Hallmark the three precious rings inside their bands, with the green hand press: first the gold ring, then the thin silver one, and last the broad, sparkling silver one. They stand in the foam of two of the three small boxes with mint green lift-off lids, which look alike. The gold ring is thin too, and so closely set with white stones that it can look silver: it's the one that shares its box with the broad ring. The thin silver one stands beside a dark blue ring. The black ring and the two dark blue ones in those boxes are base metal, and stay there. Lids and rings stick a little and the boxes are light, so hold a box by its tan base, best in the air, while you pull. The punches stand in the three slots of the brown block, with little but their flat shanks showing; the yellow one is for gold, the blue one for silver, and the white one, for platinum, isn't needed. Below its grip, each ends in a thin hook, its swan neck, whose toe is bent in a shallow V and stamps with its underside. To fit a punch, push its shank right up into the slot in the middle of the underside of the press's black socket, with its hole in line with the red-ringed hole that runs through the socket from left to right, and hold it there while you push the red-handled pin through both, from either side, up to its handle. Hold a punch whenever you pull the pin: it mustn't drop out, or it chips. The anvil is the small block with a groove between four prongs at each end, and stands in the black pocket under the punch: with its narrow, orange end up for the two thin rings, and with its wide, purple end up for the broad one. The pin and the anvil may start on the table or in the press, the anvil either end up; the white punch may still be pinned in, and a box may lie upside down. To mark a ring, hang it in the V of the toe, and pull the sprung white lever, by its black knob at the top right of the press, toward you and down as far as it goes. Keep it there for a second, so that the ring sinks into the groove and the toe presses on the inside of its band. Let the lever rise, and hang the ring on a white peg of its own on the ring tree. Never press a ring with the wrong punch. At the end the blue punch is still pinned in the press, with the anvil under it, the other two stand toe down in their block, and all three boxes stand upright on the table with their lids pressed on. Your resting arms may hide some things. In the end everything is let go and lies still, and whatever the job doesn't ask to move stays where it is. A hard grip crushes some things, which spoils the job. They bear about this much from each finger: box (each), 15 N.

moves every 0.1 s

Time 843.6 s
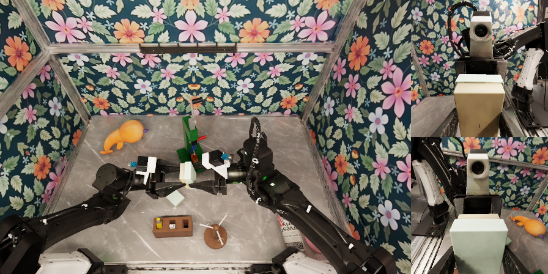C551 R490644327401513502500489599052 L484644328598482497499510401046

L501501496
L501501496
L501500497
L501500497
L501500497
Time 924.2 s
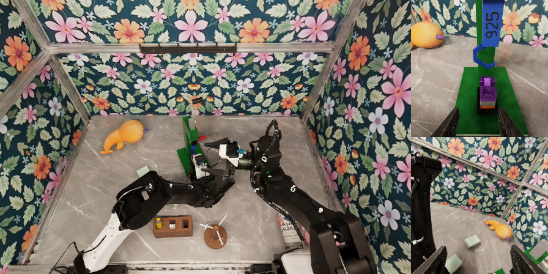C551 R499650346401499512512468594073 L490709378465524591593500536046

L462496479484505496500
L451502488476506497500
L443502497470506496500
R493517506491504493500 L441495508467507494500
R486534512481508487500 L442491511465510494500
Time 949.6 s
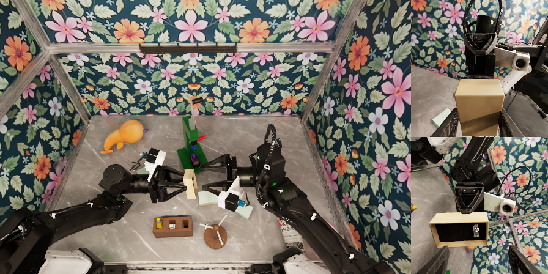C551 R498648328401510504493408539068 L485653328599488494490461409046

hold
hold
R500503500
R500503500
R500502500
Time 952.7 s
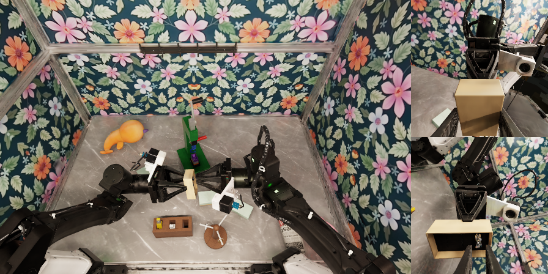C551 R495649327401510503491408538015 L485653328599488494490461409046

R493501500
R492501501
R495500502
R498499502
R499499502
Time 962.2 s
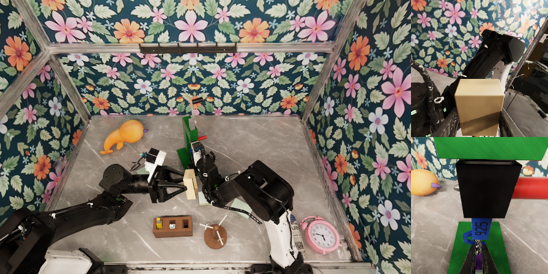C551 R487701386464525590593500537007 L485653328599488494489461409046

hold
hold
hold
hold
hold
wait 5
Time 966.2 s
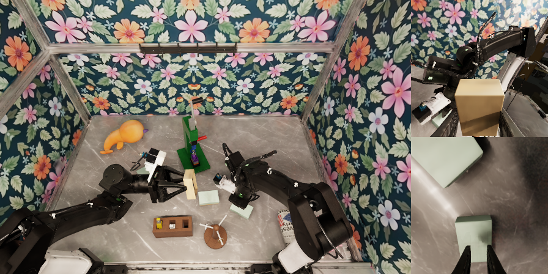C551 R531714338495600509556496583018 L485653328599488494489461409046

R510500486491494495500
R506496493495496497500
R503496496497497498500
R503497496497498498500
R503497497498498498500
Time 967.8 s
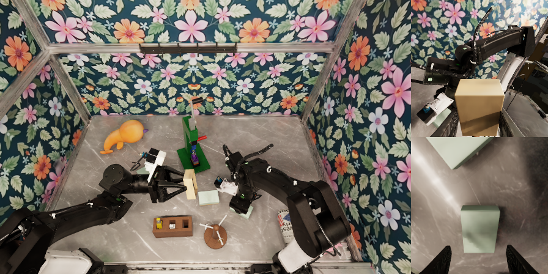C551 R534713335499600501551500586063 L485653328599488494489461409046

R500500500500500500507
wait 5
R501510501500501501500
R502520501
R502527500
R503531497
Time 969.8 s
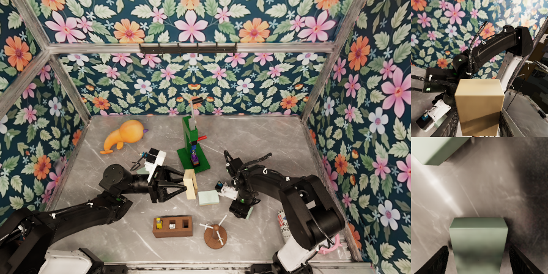C551 R535722335499600502552499586070 L485653328599488494489461409046

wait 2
R500500500500501500495
R500500500500501500495
R500500500500500500495
R500500500500500500495
R500500500500500500495
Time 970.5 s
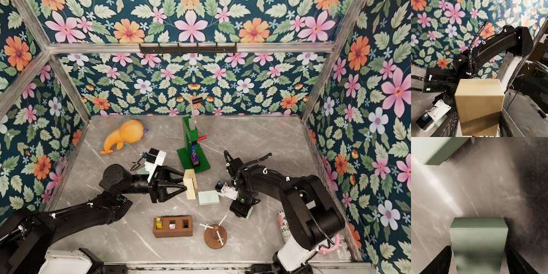C551 R535722335499600501552499586062 L485653328599488494489461409046

R500500500500501500495
R500500500500500500495
R500500500500500500495
R500500500500500500495
R500500500500500500495
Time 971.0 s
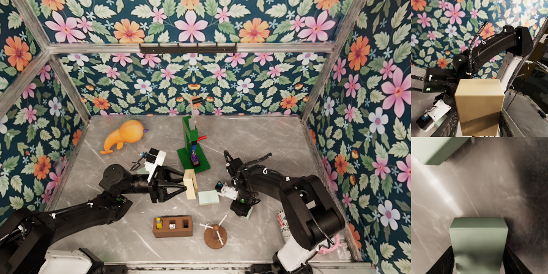C551 R535722335499600501552499586053 L485653328599488494489461409046

R500500500500500500495
hold
hold
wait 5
R499488499499500500495
R498476498499501501508
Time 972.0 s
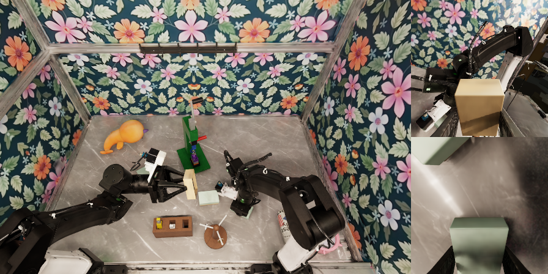C551 R535722335499600501552500586052 L485653328599488494489461409046

R489459497501502510500
R478444500505505519500
R469432502510506528500
R464427502512507533500
R462426499512506536500
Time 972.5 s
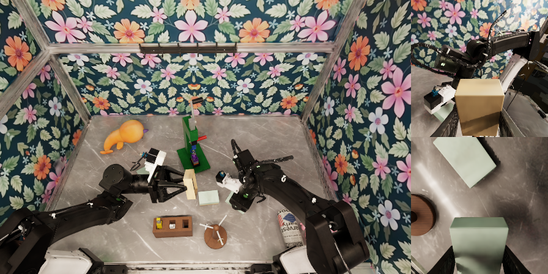C551 R528703334475596511556505583052 L485653328599488494489461409046

R460425497512505538500
R460424495511504539500
R460421494511503540500
R461419492511501540500
R462417490511499540500
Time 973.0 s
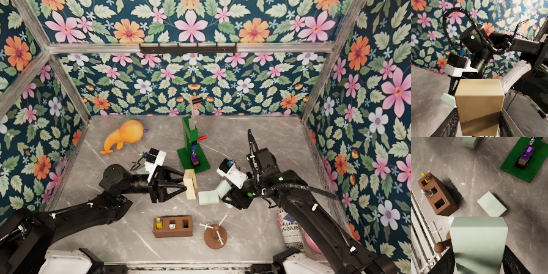C551 R517678331438574525556519581052 L485653328599488494489461409046

R464418488510496539500
R465419486510494537500
R469429487509493532500
R471437487509493528500
R475450492507494521500
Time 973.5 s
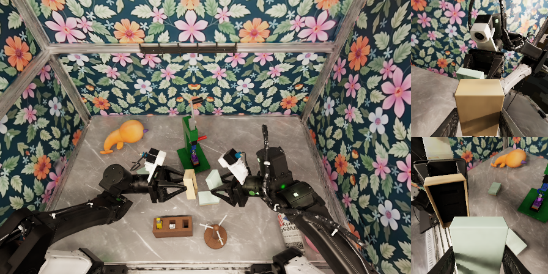C551 R508658327416547528545530584052 L485653328599488494489461409046

R478461496507496516500
R477474496505496511500
R475482495504496508500
R482487497503497506500
R490489503504500504500
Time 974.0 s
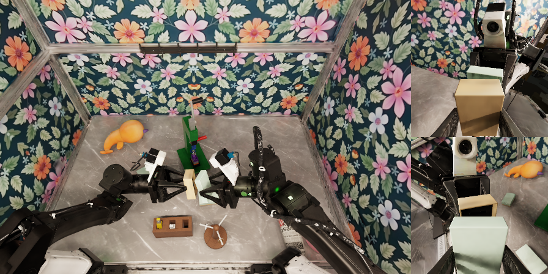C551 R499652323410537521535535587052 L485653328599488494489461409046

R496488505505502504500
R497488505505502504500
R498488504505501503500
R498488503505501503500
R498489502505501503500
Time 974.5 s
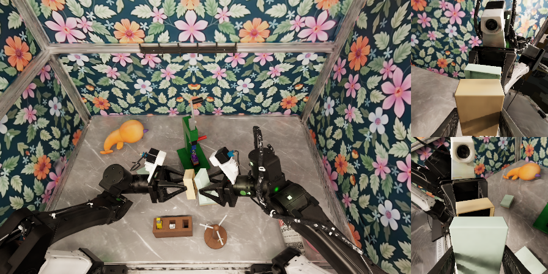C551 R499651324409536523536534587052 L485653328599488494489461409046

R498490501504500502500
R499493500503500502500
R500495500
R501496499
R501498499
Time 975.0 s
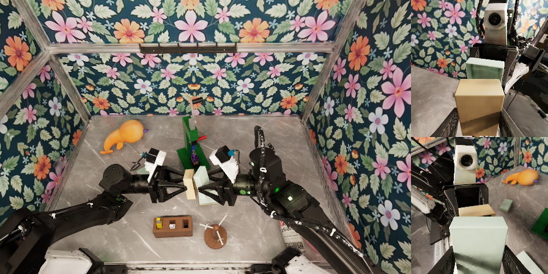C551 R499649324409533524535532588052 L485653328599488494489461409046

hold
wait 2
R498500499499499498500
R495499497499499496500
R491499498499499496500
R489500499
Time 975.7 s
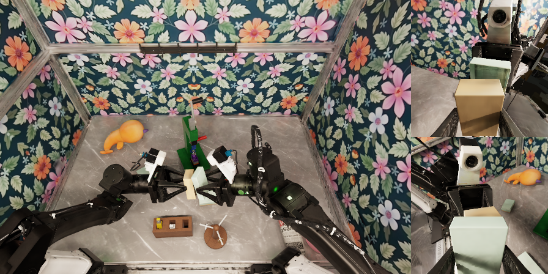C551 R497649323409534523534531589052 L485653328599488494489461409046

R493506503
R496510505
R499511507
R500515507
R501519507
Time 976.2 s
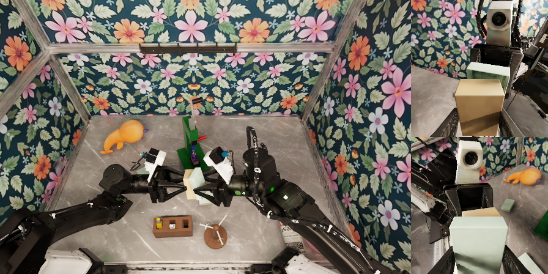C551 R495650324409535523534530589052 L485653328599488494489461409046

R501519506
R501514506499499501500
R499512504499498502500
R498512503499495504500
R497512503498494506500
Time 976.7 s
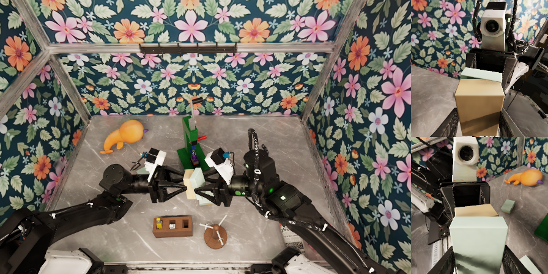C551 R495653325407531522531531590052 L485653328599488494490461409046

R496512503497491509500
R494511502497490510500
R494511502497489511500
R494510502498489511500
R495509501498490510500
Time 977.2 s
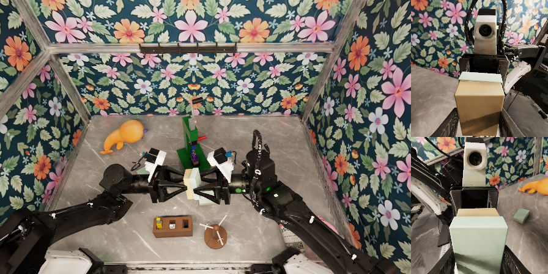C551 R494654326402518510516536592052 L485653328599488495490461409046

R495508501498492508500 L500498499
R496505500498495505500 L500498499
R496502499498498502500 L500498499
R497499498
R498498498
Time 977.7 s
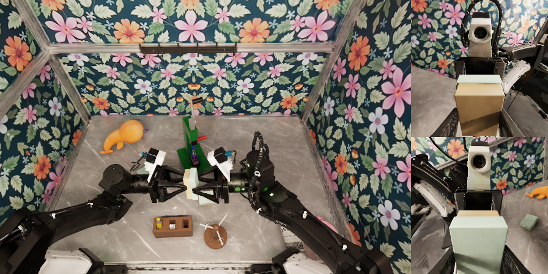C551 R493654326401511504508537593052 L485653328599487494490462408046

R498499499
R499499499
hold
hold
R495499500
R492499500
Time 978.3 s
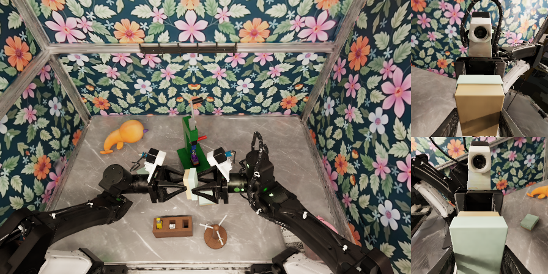C551 R492654325401511504508538592052 L485653328599487494489462408046

R491499500
R492499501
R494498501
R496498501
R499498501
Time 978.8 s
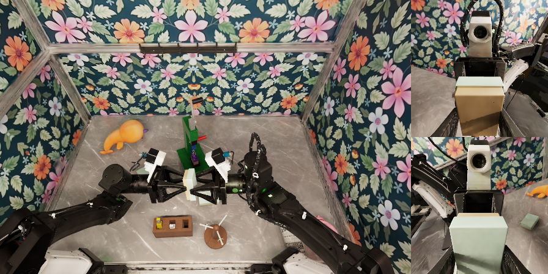C551 R491654325401512505509538592052 L485653328599488493489461408046

R503497501
R502497500
R502497501
R501497499
R501497500
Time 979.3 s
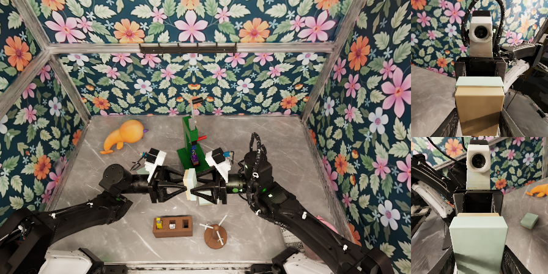C551 R491654325401512505509539592052 L485653328599488494489461409046

R500497499
R500496499
R500497499
R501497499
R500498499
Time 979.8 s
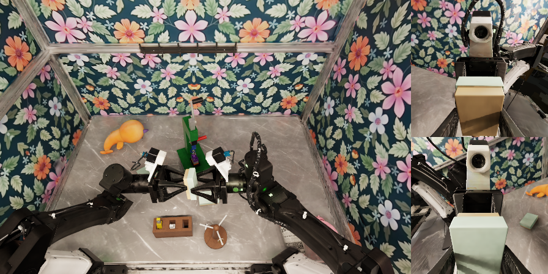C551 R492654326401512505509539592052 L486653328599488494489461409046

R500498499
R500498499
hold
hold
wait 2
L499501500500500500521
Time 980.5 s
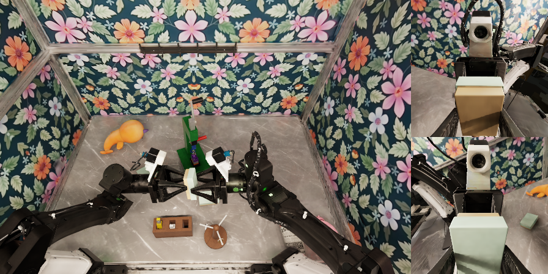C551 R492653325401512505509538592052 L486652328599487494489461409046

L499501500500500500521
L499501499500500500513
R500502502 L500502499
R500502503 L500502498
R500502503 L499502499
R500502503 L488505499500501501500
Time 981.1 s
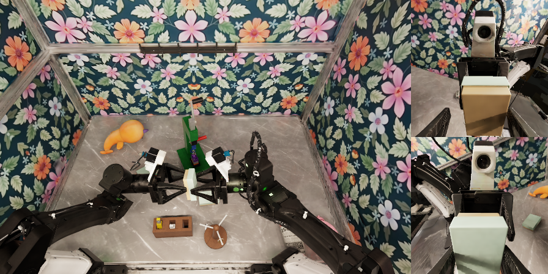C551 R491653325401511503507538592052 L485652328599487495490461408066

R500502502 L476508499500501502500
R494519510497504491500 L466519503501498508500
R487536518494506483500 L463527505502496513500
R481558524490507469500 L460534504504491516500
R479575525487507458500 L456543504503486518500
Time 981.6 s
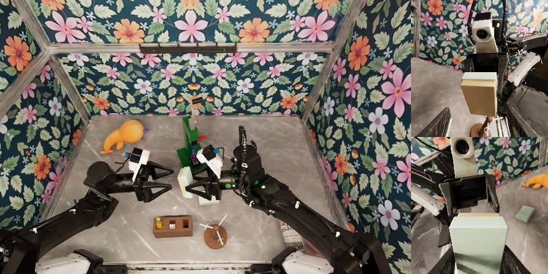C551 R486660330404527507518541589052 L472656332600496506505468405066

R482580523488505451500 L452552503502482520500
R486580520489502448500 L450554502502480521500
R492578516491499446500 L449556500501479523500
R497577512492498445500 L447557498500478524500
R503575507494496445500 L446553496500477524500
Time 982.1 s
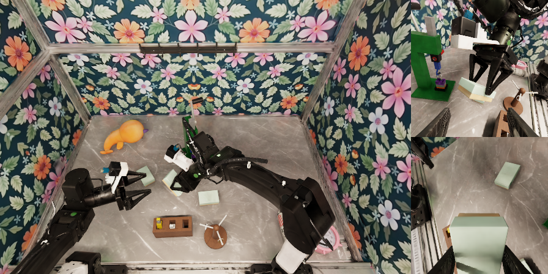C551 R473683342434575504541532585052 L451667335591516539541485410066

R508572504495495444500 L446549493499477523500
R507569504497494446500 L455539492498481519500
R506566505499493448500 L465531492497486515500
R502564504500493457500 L482524492496493509500
R500562503501493465500 L492518493495498504500
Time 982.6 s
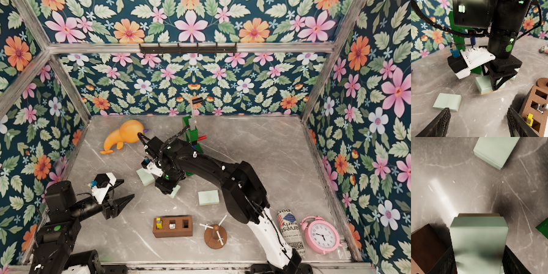C551 R463705349480598503545506589052 L436675334573530561564502423066

R511552497499495475500 L499512494496501501500
R518543493497497481500 L500509495496501500500
R523533489496498486500 L501508495496501499500
R522530488495498488500 L501507496496501499500
R520527488494498489500 L501505496496500498500
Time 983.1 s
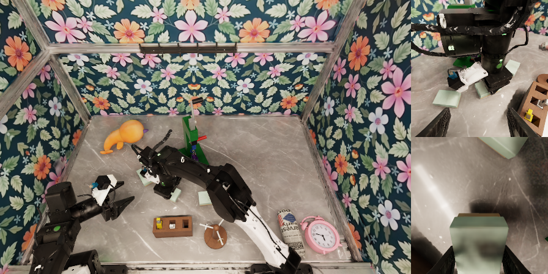C551 R464715349493600505544499590052 L435677333573533560563501423066

R515518490495498491500 L501504497497500498500
R513515491495498492500 L501503498
R513515491495498492500
R513515491495498492500
R513515491495498492500 L501498500
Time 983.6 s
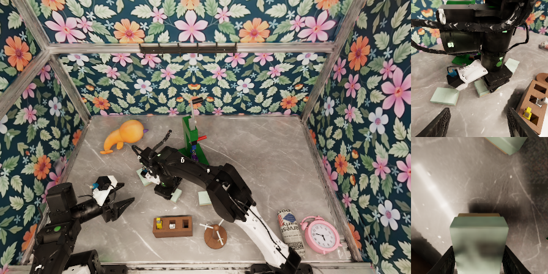C551 R464716349494600504544499590052 L435678332573534560564500423066

R513515491495498493500 L501498500
R511513492496498494500 L501498500
R508509494497499495500 L501498500
R506506495498500497500
R504504497
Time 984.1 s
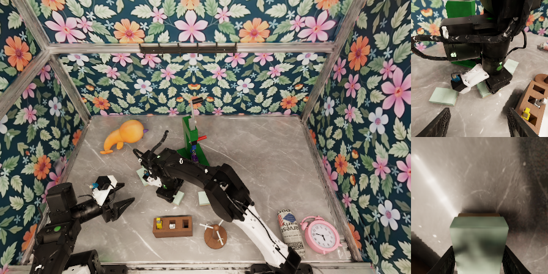C551 R467719347499600501543499590052 L435678332573533560564498423066

R502502498
R501501498
R502501498
R501501499
R501501499
hold
R501500498
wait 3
